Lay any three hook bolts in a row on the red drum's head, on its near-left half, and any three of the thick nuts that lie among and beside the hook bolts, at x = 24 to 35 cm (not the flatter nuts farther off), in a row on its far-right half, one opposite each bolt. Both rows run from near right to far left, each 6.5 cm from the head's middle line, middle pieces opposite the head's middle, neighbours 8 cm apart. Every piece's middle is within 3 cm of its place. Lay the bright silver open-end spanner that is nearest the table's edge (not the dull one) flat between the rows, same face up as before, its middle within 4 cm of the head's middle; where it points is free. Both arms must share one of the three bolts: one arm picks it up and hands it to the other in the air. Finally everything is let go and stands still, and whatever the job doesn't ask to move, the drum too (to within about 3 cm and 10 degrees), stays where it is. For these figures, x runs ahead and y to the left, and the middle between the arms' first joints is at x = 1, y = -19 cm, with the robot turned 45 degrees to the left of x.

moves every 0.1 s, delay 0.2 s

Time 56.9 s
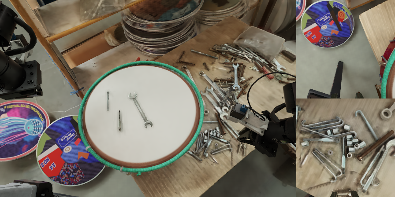C557 R550649306453584525547500588016 L418605320495597523598501518020

R493522502497504498500
R496518501497504498500
R498515502498504498500
R500512502499503498500
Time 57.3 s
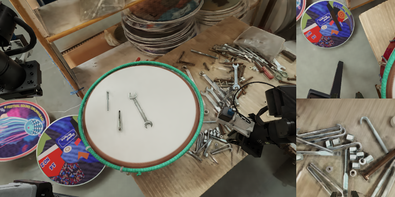C557 R545657307452584525547501588016 L418605320495597523598501518020

R500510501499502497500
R501509501499502497500
R501510502499502497500
R502511502499502498500
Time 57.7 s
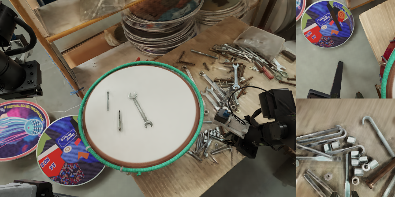C557 R543660308452584525548501588016 L418605320495597523598501518020

R502510501
R502507500
R502504500
R503502501
